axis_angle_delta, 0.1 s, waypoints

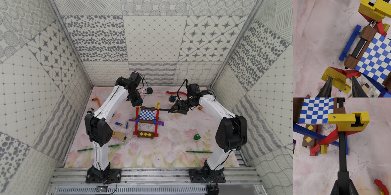R 359 -124 166, 8 69 -72, 99 -11 1, 16. L 386 101 216, 22 -27 -94, -92 -37 -11, 33. Camera -118 57 881, 64 -1 -77, 0 -100 0

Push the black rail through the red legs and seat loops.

right rotation: 0.22 0.69 -0.69 0.2; gripper: 0.0
left position: 0.1 0.1 0.9; rotation: -0.04 0.02 1.00 10.4; gripper: 3.4
